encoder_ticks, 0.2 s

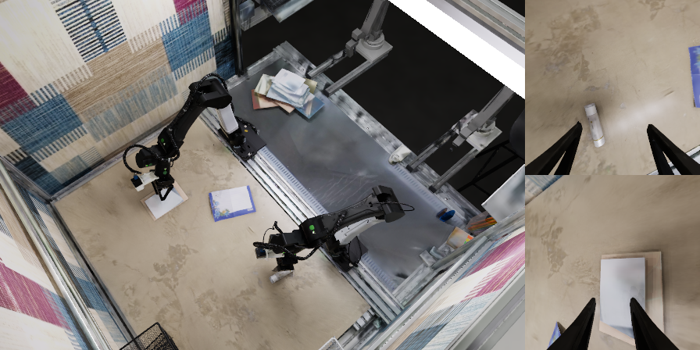R joints -6 97 55 -16 -22 9, 398 -277 62, 51 33 -79, -3 -92 -40, 46. L joints -20 54 38 -42 4 3, 224 206 111, 44 -25 -86, -44 -90 4, 85. Camera 485 467 1491, -28 -35 -89, -77 63 0
1984,3150,2670,1865,1796,2155,46,1816,2663,2478,1570,2097,2087,85

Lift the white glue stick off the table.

1983,3147,2690,1829,1795,2153,45,1865,2507,2349,1579,2028,2009,85
